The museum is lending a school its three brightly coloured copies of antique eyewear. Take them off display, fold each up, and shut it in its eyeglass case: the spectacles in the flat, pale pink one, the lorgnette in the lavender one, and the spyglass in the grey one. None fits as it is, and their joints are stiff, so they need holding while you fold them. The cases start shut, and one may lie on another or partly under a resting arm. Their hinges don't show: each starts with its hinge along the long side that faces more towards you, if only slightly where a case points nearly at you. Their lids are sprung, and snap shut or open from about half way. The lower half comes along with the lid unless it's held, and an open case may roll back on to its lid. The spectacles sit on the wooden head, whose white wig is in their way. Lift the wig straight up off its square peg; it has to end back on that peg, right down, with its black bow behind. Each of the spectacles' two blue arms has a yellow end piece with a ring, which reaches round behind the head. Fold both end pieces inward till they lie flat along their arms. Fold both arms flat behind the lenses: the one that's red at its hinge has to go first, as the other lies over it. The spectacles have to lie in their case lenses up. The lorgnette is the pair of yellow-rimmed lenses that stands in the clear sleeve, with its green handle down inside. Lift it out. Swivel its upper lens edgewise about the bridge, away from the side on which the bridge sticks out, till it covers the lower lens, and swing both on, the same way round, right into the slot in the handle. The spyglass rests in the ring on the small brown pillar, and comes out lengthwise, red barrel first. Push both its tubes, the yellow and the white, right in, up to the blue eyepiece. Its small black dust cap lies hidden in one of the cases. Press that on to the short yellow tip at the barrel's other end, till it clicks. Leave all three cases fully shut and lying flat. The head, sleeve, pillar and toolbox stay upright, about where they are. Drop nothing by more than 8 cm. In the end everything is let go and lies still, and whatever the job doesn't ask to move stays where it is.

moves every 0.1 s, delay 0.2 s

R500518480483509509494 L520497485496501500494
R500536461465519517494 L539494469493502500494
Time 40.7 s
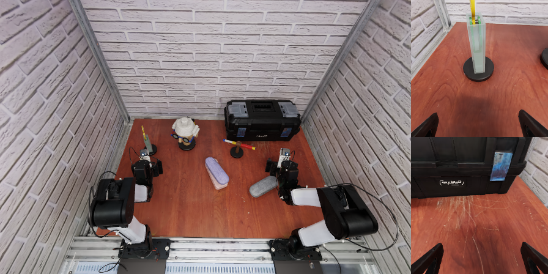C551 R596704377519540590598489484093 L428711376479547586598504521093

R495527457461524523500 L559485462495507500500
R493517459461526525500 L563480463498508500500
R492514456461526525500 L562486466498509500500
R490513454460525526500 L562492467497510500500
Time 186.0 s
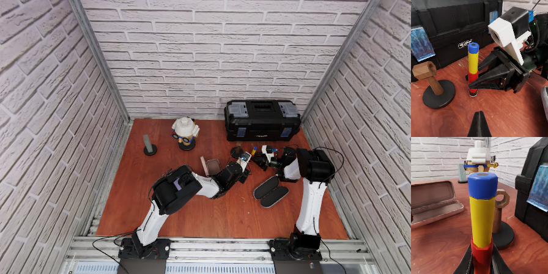C551 R562713388406507533533498594019 L553703371561534571576499435000

R504505503 L499503501
R504506502 L499502500
R504505502
R503503501
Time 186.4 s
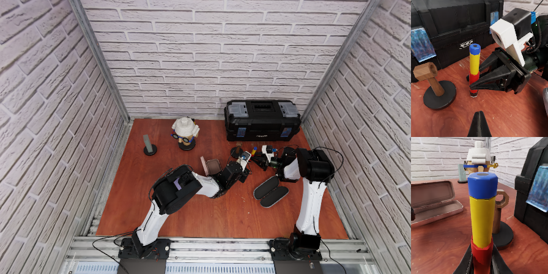C551 R562713389406507533533498594019 L553703372561535572577499436000

hold
hold
hold
hold
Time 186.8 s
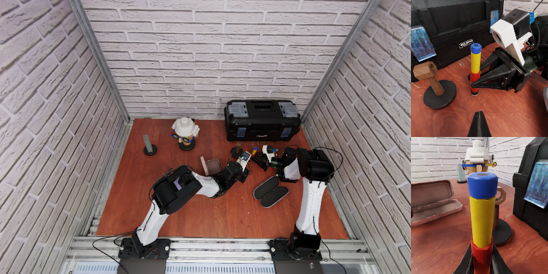C551 R563714389406507534534499594019 L553704372560535572577499436000

L503492505495500505500
L507485510490501511500
L517471522489500511500
L522462529490500509500
L524470531491500507500
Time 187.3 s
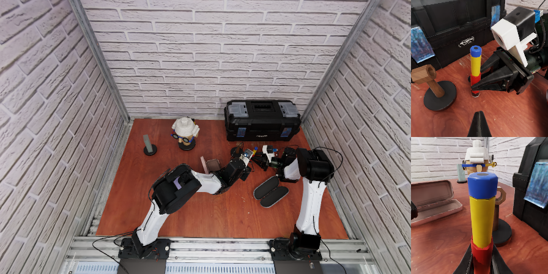C551 R563714389406507534534499594019 L555701375558541570577501436000

L524490530490500508500
L518511522491500508500
L514516516492500506500
L506516506494500504500
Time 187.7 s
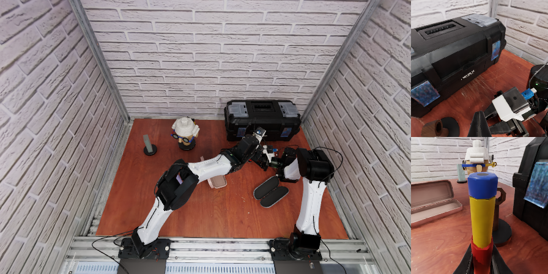C551 R563714389406507534534499594019 L566681388558541570577500436000

L503508501496500502500
L500512499
L500518499
L501525500
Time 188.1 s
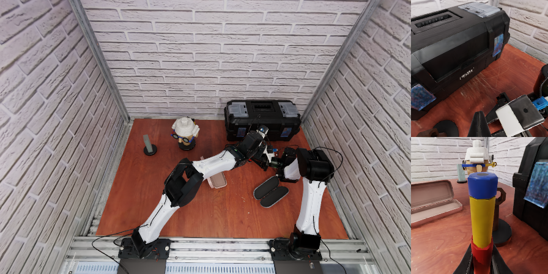C551 R563714389406507534534499594019 L568685391556547568577501436000

L500534500
L500541500
L499541500
L500534501
